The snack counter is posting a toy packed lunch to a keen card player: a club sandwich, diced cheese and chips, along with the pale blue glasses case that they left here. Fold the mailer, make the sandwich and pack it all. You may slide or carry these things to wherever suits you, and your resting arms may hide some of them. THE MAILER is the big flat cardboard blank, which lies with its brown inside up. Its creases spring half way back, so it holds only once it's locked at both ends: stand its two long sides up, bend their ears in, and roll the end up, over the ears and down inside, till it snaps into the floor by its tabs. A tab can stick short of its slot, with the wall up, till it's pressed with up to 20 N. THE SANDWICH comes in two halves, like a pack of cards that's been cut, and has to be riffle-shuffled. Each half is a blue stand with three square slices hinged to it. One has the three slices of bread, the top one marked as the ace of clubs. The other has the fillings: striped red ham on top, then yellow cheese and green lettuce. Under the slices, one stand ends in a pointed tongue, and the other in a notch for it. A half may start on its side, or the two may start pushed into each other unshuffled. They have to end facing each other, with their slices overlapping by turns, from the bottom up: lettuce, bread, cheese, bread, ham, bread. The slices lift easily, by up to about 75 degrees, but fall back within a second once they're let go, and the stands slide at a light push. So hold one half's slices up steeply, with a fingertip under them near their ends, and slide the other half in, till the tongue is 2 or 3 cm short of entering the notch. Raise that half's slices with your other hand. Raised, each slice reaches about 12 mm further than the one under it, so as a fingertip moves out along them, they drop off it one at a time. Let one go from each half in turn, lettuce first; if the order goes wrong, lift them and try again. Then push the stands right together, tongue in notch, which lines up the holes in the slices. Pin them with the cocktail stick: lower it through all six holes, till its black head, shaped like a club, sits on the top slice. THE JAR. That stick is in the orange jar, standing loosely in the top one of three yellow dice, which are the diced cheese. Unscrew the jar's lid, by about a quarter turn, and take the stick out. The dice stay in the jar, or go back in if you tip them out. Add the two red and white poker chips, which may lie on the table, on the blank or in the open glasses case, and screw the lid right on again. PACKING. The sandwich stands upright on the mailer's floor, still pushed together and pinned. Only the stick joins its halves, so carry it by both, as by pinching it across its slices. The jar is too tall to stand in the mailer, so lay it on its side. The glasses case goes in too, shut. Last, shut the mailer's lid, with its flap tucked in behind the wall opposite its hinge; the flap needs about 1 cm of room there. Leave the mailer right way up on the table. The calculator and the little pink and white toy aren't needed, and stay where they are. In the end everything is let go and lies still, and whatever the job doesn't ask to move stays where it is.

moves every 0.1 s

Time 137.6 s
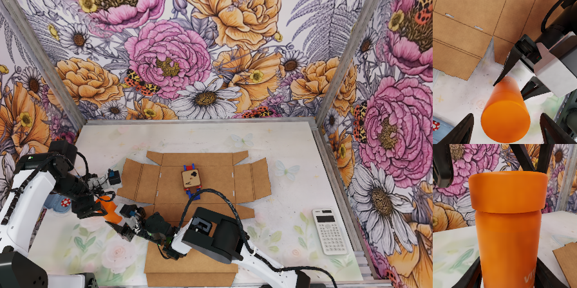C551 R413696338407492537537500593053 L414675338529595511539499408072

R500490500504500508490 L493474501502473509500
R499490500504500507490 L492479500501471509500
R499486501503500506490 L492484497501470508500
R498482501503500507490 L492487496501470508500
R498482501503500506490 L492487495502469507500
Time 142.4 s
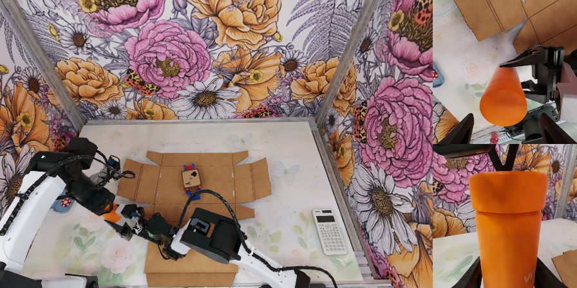C551 R413694338408486536537499593053 L414672335502599511587503451072

hold
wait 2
L501504501498500500500
L501507502496500500500
L501510502495500500500
L501510503495500500500
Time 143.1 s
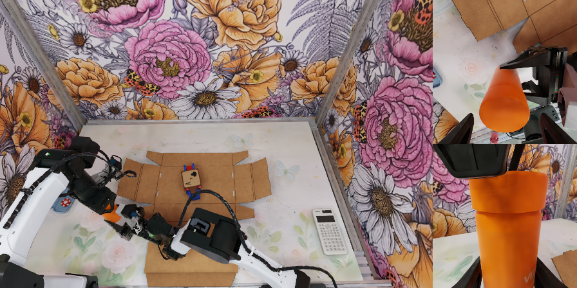C551 R413694338408486537537499593053 L414674336502600507587502451072

L501509502496500500500
L501509503496500500500
L501508502496500500500
L501506501
L501503500
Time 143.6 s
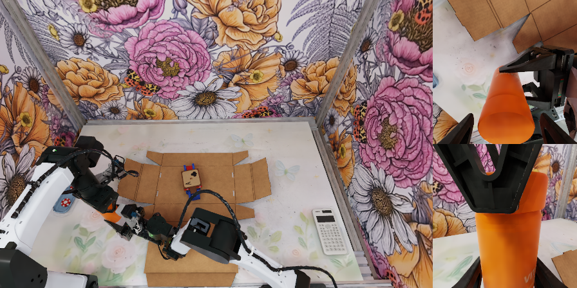C551 R413694338408486537537499593053 L414677337502600503587500451072

hold
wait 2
L500501499500500500494
L500501499500500500494
L500501499500500500488
L500501499500500500488
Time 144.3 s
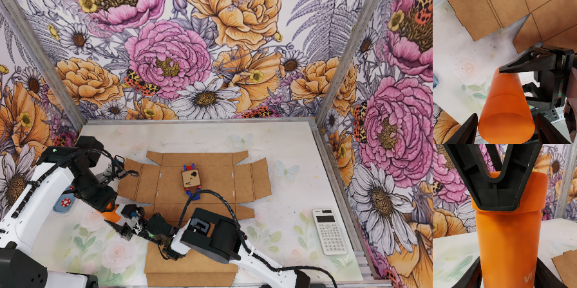C551 R413694338408486537537499593053 L414677337502600503587500451060

L500501499500500500488
L500501499500500500488
L501501498499500499488
L501501498499500499488
L501501498499500500494
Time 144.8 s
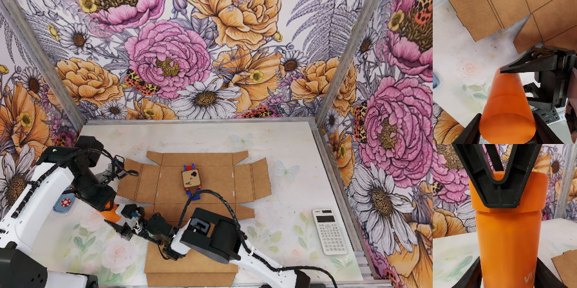C551 R413694338408486537537499593053 L414677337501600503587500451053

L501501498499500500494
L501501498499492499494
L501501498499484499504
L501501498499477498500
L501500498499471498500
